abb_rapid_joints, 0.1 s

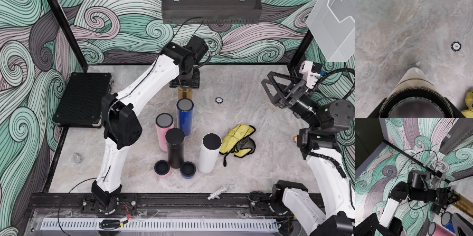R joints -8 48 33 37 -57 79, 261 -209 392, 63 74 22, 51 -18 -84, 94. L joints -39 122 128 -74 -13 -32, 402 28 222, 42 -5 -90, -9 -100 1, 64. Camera -176 46 858, 55 1 -83, 1 -100 -1
T_ROB_R: MoveAbsJ [-8.3,48.3,33.2,37.4,-57.3,79.1], vmax, fine, tool0;
T_ROB_R: g_MoveTo 94.4;
T_ROB_L: MoveAbsJ [-39.4,122.4,127.8,-74.0,-13.1,-31.8], vmax, fine, tool0;
T_ROB_L: g_MoveTo 64.0;

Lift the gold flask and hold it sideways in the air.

T_ROB_R: MoveAbsJ [-5.3,49.1,33.6,37.3,-55.1,79.3], vmax, fine, tool0;
T_ROB_R: g_MoveTo 94.6;
T_ROB_L: MoveAbsJ [-37.7,115.0,128.9,-65.1,-3.5,-36.8], vmax, fine, tool0;
T_ROB_L: g_MoveTo 47.3;
